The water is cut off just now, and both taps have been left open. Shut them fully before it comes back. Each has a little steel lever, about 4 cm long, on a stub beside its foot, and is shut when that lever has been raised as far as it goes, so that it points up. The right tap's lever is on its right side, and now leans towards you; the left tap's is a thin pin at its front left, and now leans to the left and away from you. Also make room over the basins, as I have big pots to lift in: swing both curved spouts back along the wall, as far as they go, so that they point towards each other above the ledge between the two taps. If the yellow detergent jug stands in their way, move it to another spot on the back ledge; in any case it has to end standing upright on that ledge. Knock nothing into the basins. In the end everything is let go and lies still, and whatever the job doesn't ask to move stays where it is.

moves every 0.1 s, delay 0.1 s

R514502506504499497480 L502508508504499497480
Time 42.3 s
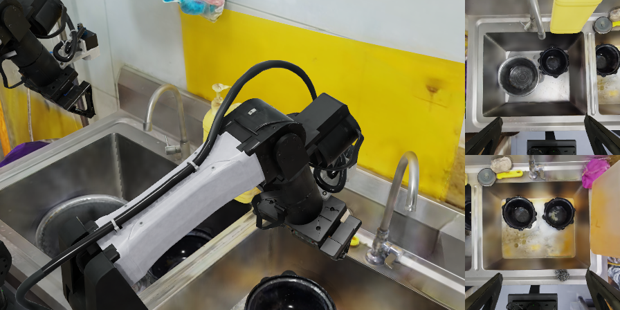C534 R529644412531588536575501434092 L425640502533587537574500433092

R528504512508498494480 L503516516507499494480
R536506515511496493490 L503520518509499492491
R522506511508495497500 L500511508506499494500
R521506512508494497479 L501510507507500494481
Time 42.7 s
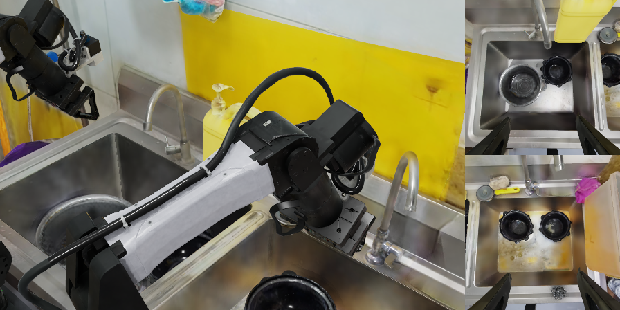C534 R538645415538582542575500433072 L427646508536582544576501435073

R527504516511493494480 L503511513510500492481
R534505518513493493491 L503517516510500491491
R521507513508494497500 L501513508506500494500
R520506514509494497479 L502513508506501493480
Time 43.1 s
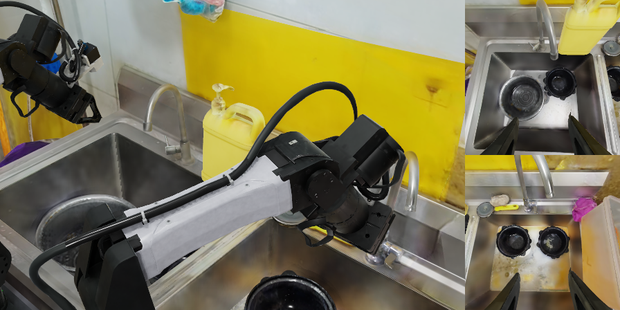C534 R549646420542574552577501436052 L428652514542574553577502436054

R527503516511494494479 L504511513509500491480
R534505517513494493491 L504516516510500491490
R521508512508494498500 L502512508505500494500
R520508513509494498481 L502513508505500493481
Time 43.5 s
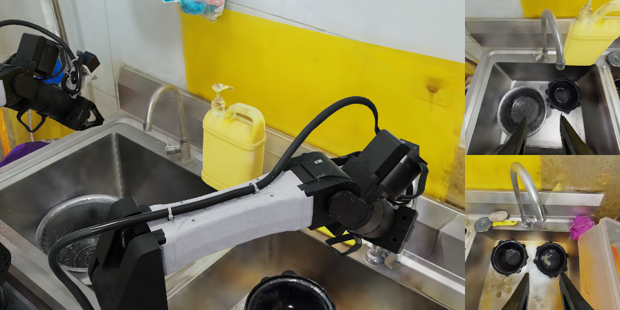C534 R559648424546564561579501439031 L429658520547565560578503437034

R526504516511493494481 L505511514509500491482
R533506518513493493491 L505517517509499490492
R532511521513493495492 L507519518508499490490
R531511523513493495493 L509520520508499489490
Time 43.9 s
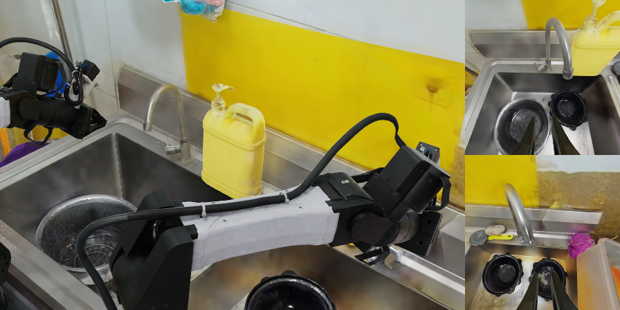C534 R571649429550551570582500443010 L431662526552552568578504438013

R527510522513494496500 L510522519506499490500
R523510526514494496496 L514522520505498490496
R520511530515494496500 L519518524506498490500
R515512529513495498500 L518516522505498491500
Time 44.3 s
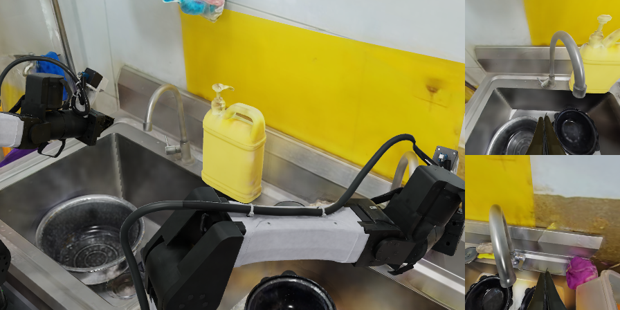C534 R582650437551533579584496447000 L435666535556535575580504440000

R493511528509498502500 L526515515503495493500
R473507530507500503500 L533510511503492493500
R465499529506503501500 L535507511504490494500
R463489521505509499500 L532505507502486496500
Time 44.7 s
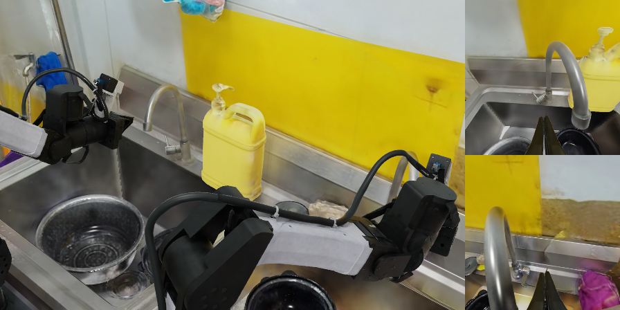C534 R581656447550526583586500449000 L445670540557524579581502441000

R461482518504513499500 L531499503501483497500
R457483521503513499500 L533488501502481497500
R470486515502510499500 L523481504504485496500
R475489516502512499500 L526481503503485496500
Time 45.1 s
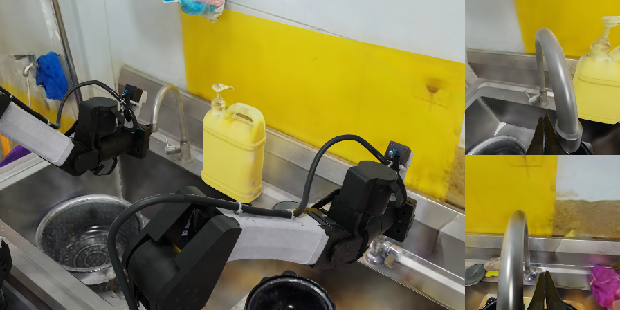C534 R569654453559524577580499440000 L455674539545525585588502453000

R475490520502515499500 L531482503503484496500
R469490526503516500500 L538482500503484496500
R472490529503519500500 L539484502502483497500
R478489529503521499500 L538484506502482496500
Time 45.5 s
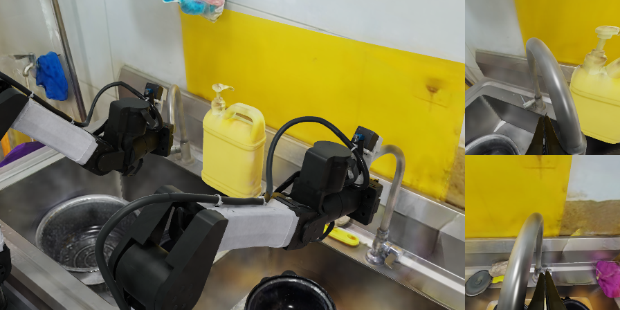C534 R560654462568525569572498430000 L465673539532525592594503466000

R483489528503521499500 L536484507503483496500
R489489532503521499500 L534485510503485495500
R492489535503522499500 L534486512503487495500
R494489535504521499500 L533486512503490495500
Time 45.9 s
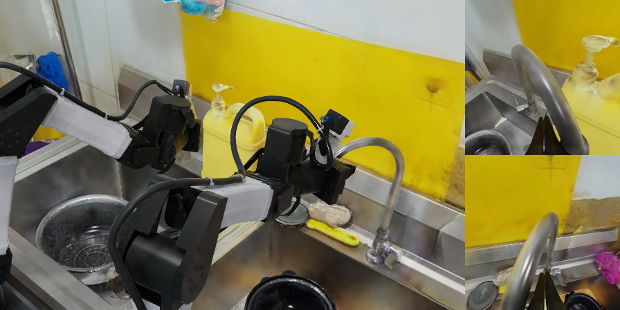C534 R553654472580525555558496419000 L476671542516524596598505482000

R498488536505521498500 L526487509503494495500
R502488537505522498500 L520487506502497495500
R503488536505520498500 L516488504502499496500
R508488535506518498500 L516488504502500496500
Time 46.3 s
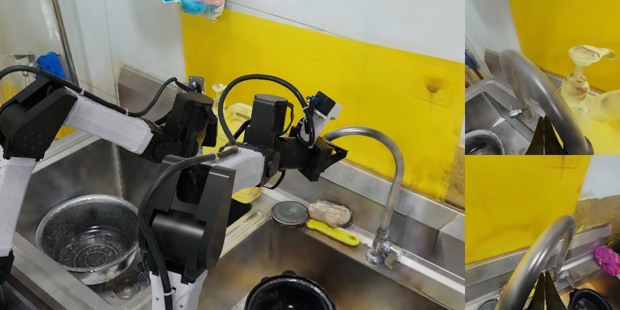C534 R552655486589525539541493409000 L481671545510524597599504489000

R511489536506516498500 L516489503502501496500
R511489533507513498500 L516489502502501497500
R508489523507509498500 L514490501502501497500
R505489516507505498500 L513490500501501497500
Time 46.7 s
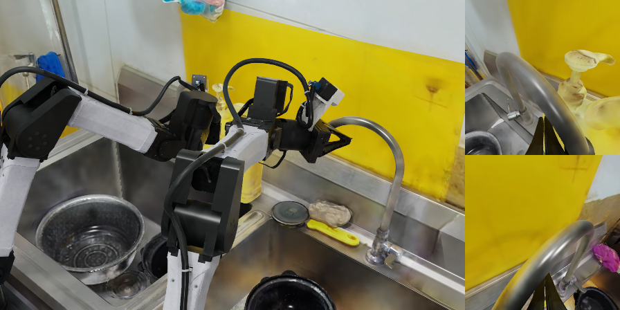C534 R556655497594524525527492404000 L482671546509523597599504490000

R503489512506503498500 L510489485501507495500
R503489511505501498500 L508489470500513493500
R501489512505499499500 L505489465500515493500
R500488513506498500500 L498487468500517491514
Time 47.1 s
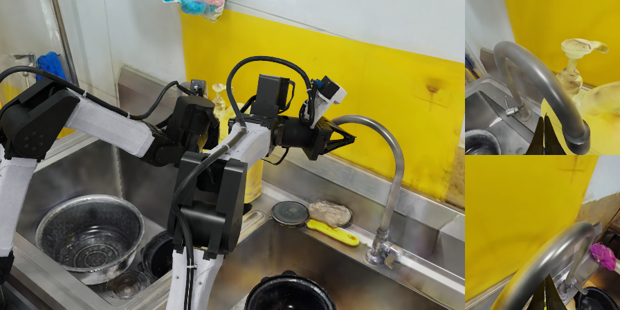C534 R558655498596523519521491403000 L483673542514524596599502485000

R499488514506496500500 L491487475500519490507
R485491509507492500500 L486498487499519492506
R472494504507488500500 L484504500499519494500
R460497498505484501500 L482507509499518495500
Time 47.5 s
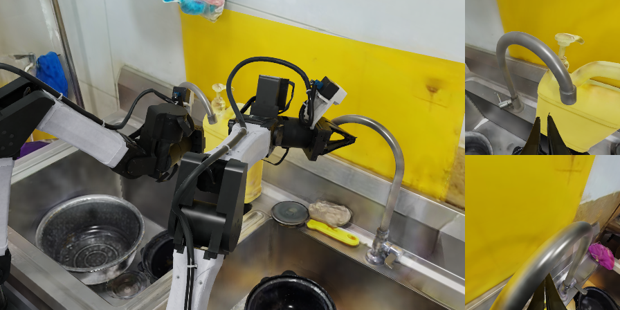C534 R558657498596522519521493402000 L478673535533522592595493468008

R465499487503484500500 L482510511499519496508
R477500479504484499500 L484507510500520495508
R489506476502485499500 L486505509501520495500
R498515477500486500500 L487506508501520495508
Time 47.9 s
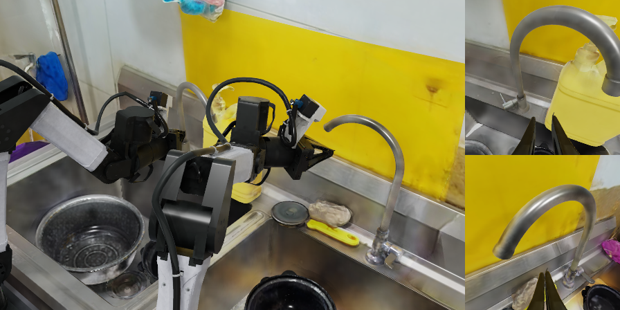C534 R547662494591521535536497407000 L469679541545522586589488456016

R509519476500487500500 L488509508500521495508
R513519476500487499500 L488515508499521496500
R513518476500487499500 L487522507498521497508
R511517478501486499500 L487526506498521498508
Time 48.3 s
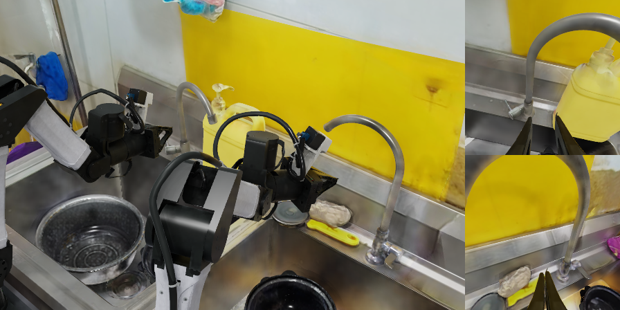C534 R550673484587522545546498411000 L461681547559517579581482444026

R510516479501486498500 L487524505498521497500
R510517480501486498500 L487522505498521497507
R509518480501485498500 L486520506498521496507
R509518481501485498500 L487516508500521496500
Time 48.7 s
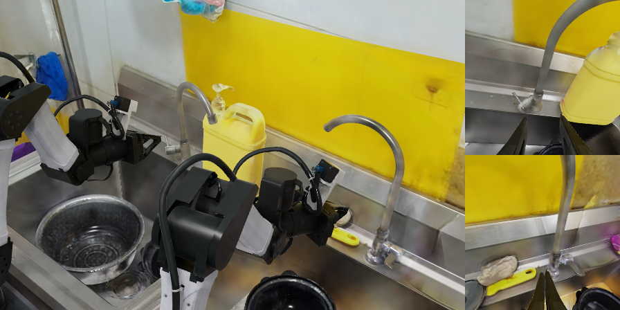C534 R555683475582521553555498416000 L452690551571518568571477433036

R509522481500485499500 L489511511502521495508
R509527482499485499500 L490508512503521494508
R508533482499484500500 L490508511503521494500
R508540483498485500500 L492510511502521494500
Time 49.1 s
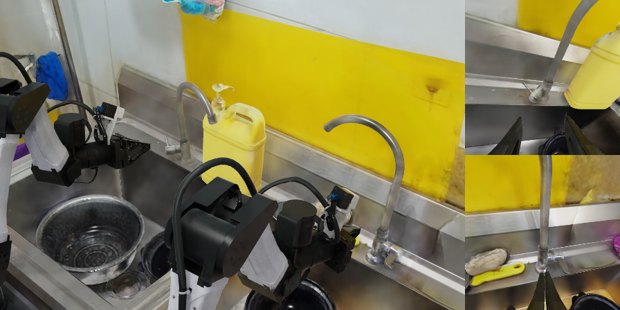C534 R559688466576518562563500423000 L445697556581516556558472424045

R508540485497486501500 L496511510502521495500
R507537488497487501500 L499510508503519495500
R504525493499489500500 L501505504503515496500
R504521497499492500500 L504505503502513496500
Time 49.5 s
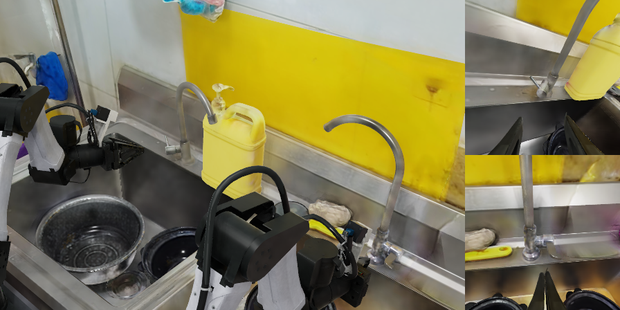C534 R564700459570519569571500429000 L442702560590512542544469416045

R504519499499494499500 L506504505502511497500
R507518499500495499500 L506505506502510497505
R509514499500497499500 L504505506501508497500
R509508501501497499500 L503504506501507497500
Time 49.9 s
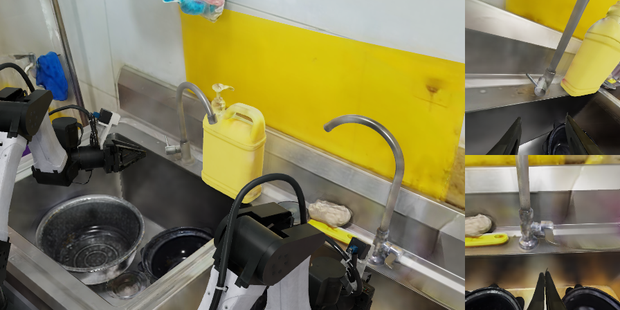C534 R565708457566521572574500432000 L444705561594509533534469411048

R510501503502498497500 L502502506501506498500
R510499504502498497500 L501502505501505498500
R510501503501498497500 L501501505501504498500
R510502502501498498500 L501503506500504498500
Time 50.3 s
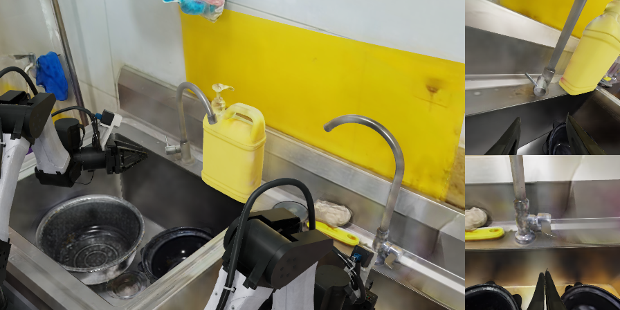C534 R566711457565522573575501433000 L445706562596507528529469410049

R510501502501499497500 L501503506500504499500
R508499502502499497500 L500501505500503499500
R507496503502499497500 L499500504
R506495503 L499500504
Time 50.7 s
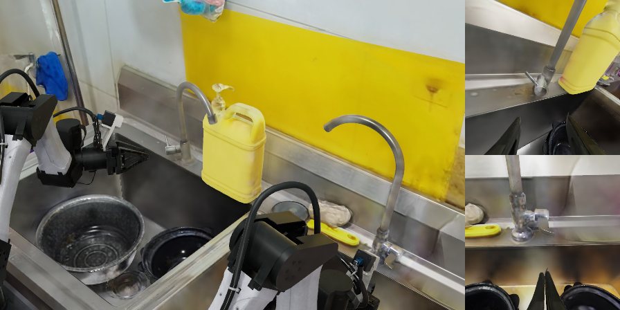C534 R567713457565522573575500434000 L446707563596506526526468409049

R507494503 L499500505
R507494503 L499500505
R507494503 L499501503
R504496502
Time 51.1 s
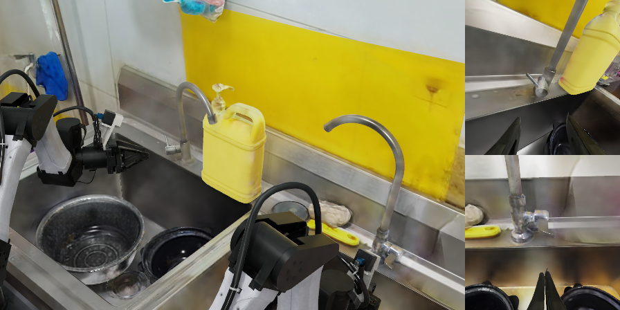C534 R568713457565520573575500434000 L446707564597506525525468409049

R502499501
hold
hold
hold
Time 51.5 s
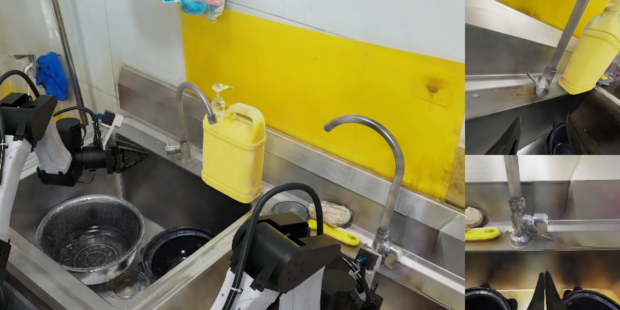C534 R568712457565519574575500434000 L446707564597506524525468409049

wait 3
R506499508 L514500503493499498500
R512499515 L529500506486499496500
R511500514 L528500506486499496500
R510501515 L537501505490499498500
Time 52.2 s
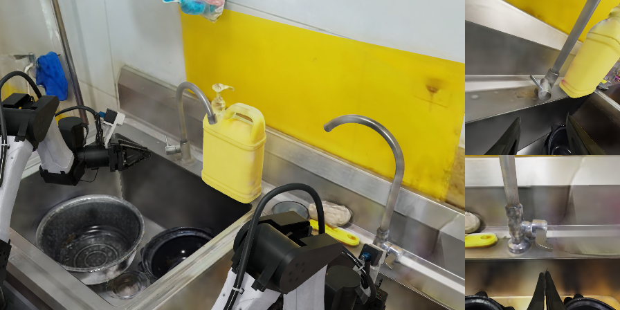C534 R572711460565518574575500434000 L448707565597505524524462411049

R510502516 L537501507494499499500
R508501513 L529500508498498500500
R505500510 L523500506
R504501509 L519500505
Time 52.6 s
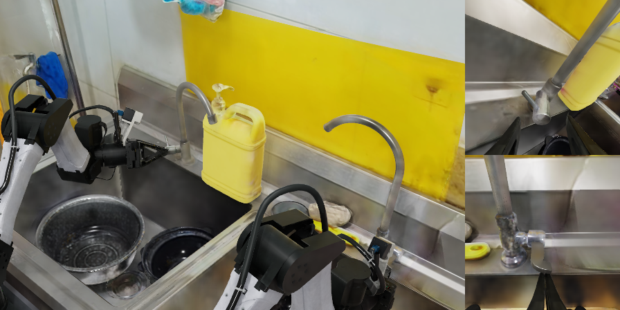C534 R576711464565518574575500434000 L458708567597506523523455413049

R502494508 L514500503500498500493
R501487507 L511500501500498500493
R499482506 L508500500
R499480505 L507500500
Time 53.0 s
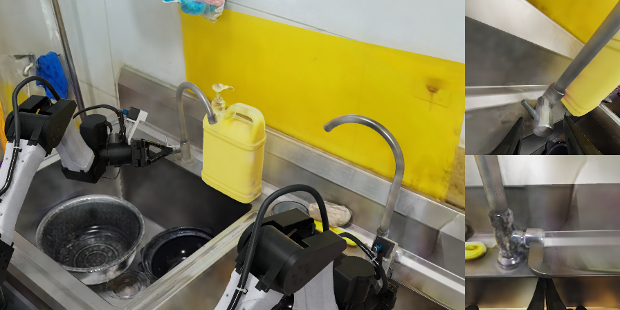C534 R577712465564521574575500434000 L460708568597506524524455414043

R500474506 L507500499500500500492
R500471506502500498500 L507500499501500500492
R500469507502500497500 L507500498
R500468507503500497500 L505500499
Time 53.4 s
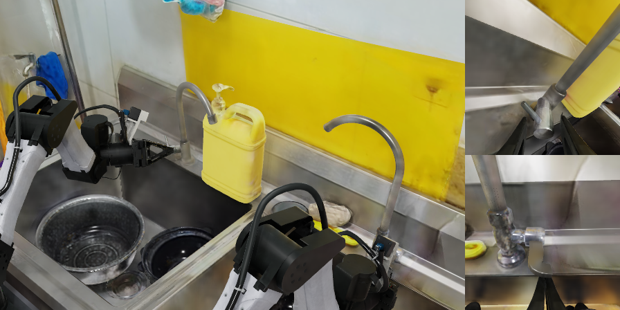C534 R577712465564523573575500434000 L461708568597506525525455414036

R501467507503500496500 L502499500
R501467507504500496500
R501467508504500496500
R501467508504500495500
